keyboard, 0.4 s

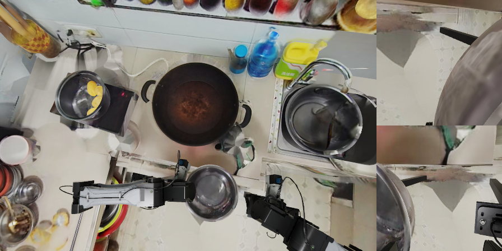R 165 821 -104, -25 93 29, 93 31 -18, 71. L -85 909 -80, 37 93 -4, 92 -37 -12, 8. Camera 1042, -9 98 20, 100 10 0

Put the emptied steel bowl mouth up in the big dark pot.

R> a35 f35 s25 k2 q1 j5 x1 L> d4 f8 s2 k1 j1 x8
